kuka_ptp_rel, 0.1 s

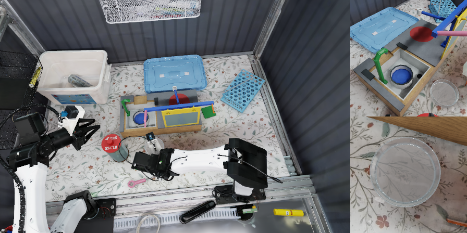R joints 74 98 62 -38 28 54, 171 14 72, 50 11 -86, 28 -96 4, 40. L joints 13 55 55 -49 56 41, 250 219 267, 54 -72 -42, -79 -61 4, 30. Camera -91 -49 923, 46 -3 -89, -10 -99 -2

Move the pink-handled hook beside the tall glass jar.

R: PTP_REL {A1 -0.07, A2 -1.27, A3 -1.44, A4 1.53, A5 -1.54, A6 -3.97}
R: GRIP(39.7)
L: PTP_REL {A1 -0.08, A2 -0.01, A3 -0.02, A4 0.15, A5 -0.16, A6 -0.24}
L: GRIP(30.3)
